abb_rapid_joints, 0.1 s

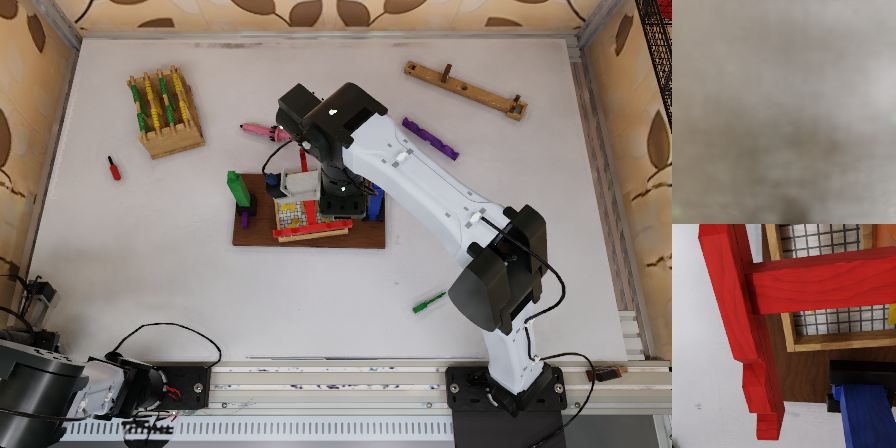R joints 44 122 118 -90 -2 -45, 277 -29 157, -6 -2 -100, 100 -2 -6, 21. L joints 73 78 34 -46 0 75, 54 484 18, 0 1 -100, -4 -100 -1, 24. Camera 7 -18 856, 33 0 -94, 0 -100 0
T_ROB_R: MoveAbsJ [44.2,121.6,117.7,-89.6,-1.6,-44.7], vmax, fine, tool0;
T_ROB_R: g_MoveTo 20.7;
T_ROB_L: MoveAbsJ [72.8,78.2,34.3,-45.6,-0.3,75.1], vmax, fine, tool0;
T_ROB_L: g_MoveTo 24.3;

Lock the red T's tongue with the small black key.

T_ROB_R: g_MoveTo 21.0;
T_ROB_L: MoveAbsJ [72.7,78.3,33.3,-44.8,-0.3,75.0], vmax, fine, tool0;
